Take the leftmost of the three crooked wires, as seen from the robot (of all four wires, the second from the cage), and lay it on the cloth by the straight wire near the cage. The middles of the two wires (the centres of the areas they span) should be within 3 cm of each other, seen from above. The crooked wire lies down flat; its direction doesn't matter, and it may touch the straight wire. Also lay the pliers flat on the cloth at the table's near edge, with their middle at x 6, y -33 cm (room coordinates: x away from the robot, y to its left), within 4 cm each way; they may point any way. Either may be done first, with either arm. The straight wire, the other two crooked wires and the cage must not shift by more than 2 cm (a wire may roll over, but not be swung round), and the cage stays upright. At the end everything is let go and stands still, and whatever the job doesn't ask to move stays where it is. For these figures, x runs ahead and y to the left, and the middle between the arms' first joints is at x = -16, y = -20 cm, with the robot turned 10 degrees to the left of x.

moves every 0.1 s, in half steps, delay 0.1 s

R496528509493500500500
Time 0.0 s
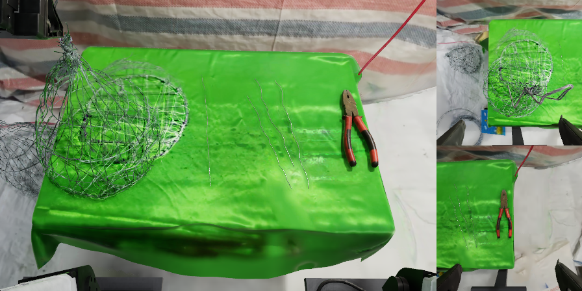C560 R581564319500589546600501497092 L443563320502588548600498499092

R494556520487500499500
R494576528483500499500
R494582528481500500493
R494580528481502500493
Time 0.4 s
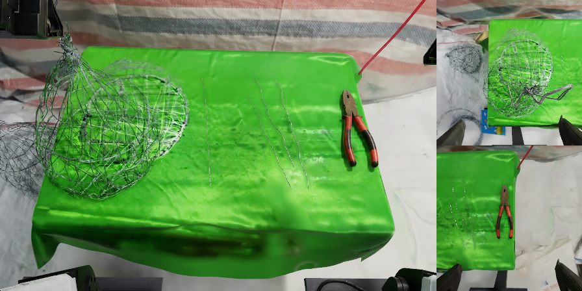C560 R580575323499593538600502498089 L443563320502588548600498499092

R493578526482502497500
R493578526482502497495
R493580526482502497495
R495578527482502497500
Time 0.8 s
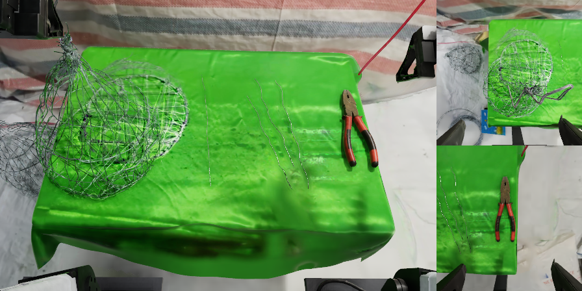C560 R579588328499596528600502499082 L443563320502588548600498499092

R493580526482502497500
R494582528482502497500
R493580526482502497500
R493580526480502498492
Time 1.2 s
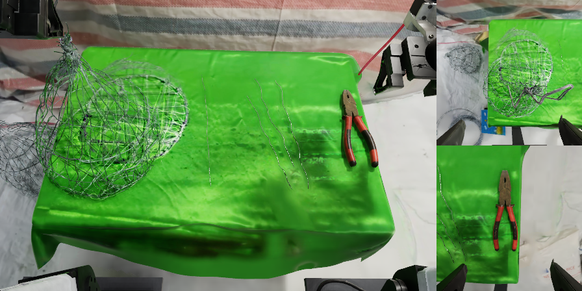C560 R578602332499598517600501499082 L443563320502588548600498499092

R493580526482502497492
R493574526483500496500
R495552518489500498500
R495542515491502496500
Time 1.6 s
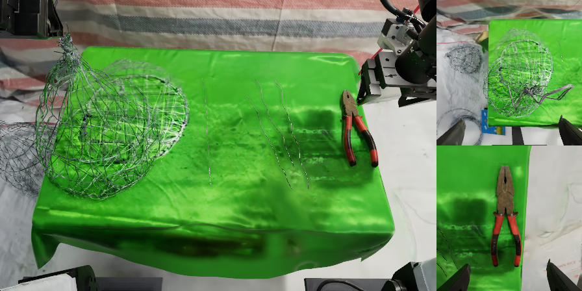C560 R576614336499600506600501499074 L443563320502588548600498499092

R496534517493502497500
R496534519493500497500
R497528521496500498500
R498518523499500498500
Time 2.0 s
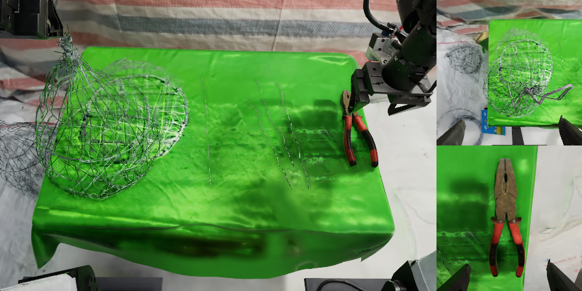C560 R576621336499600500600501499074 L443563320502588548600498499092

R499510524
R497508525502500496500
R497506528
R497506528502500496500
